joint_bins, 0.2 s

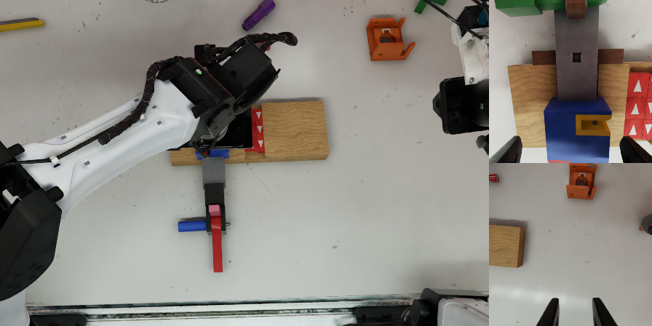R joints -4 74 71 -63 -5 -11, 292 -314 202, 41 6 -91, 13 -99 0, 30. L joints -48 115 90 -55 -11 -47, 303 18 73, 24 1 -97, 2 -100 -1, 82. Camera 0 0 854, 31 -5 -95, -3 -100 4

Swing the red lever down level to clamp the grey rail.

128 128 128 128 128 128 83 128 128 130 126 128 128 227
